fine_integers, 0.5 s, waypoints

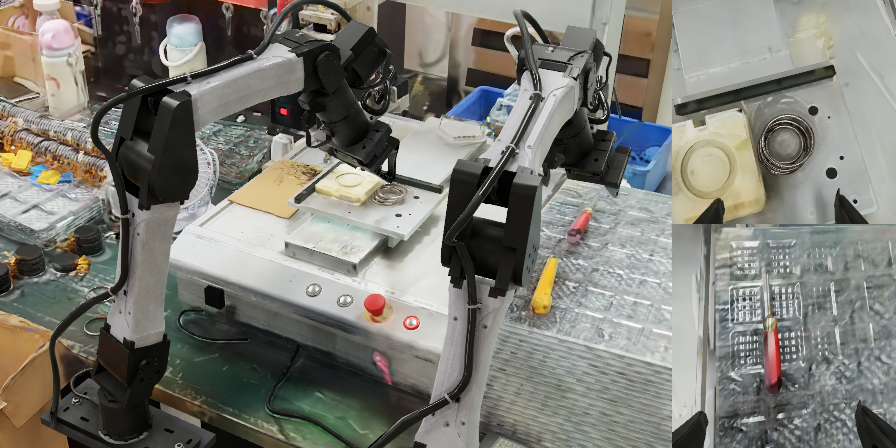R 490 -200 277, 52 -8 -85, 0 -99 10, 90. L 434 93 248, 50 -14 -85, -24 -97 1, 63. Camera -733 -535 955, 74 43 -52, 51 -86 0
48959,-20042,27733,29317,449,8217,9043,43352,9317,24784,29308,-3532,8225,6310

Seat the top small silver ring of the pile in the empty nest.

48390,-20681,28331,29167,17,8285,9142,43732,9349,24075,29511,-3393,8161,6439
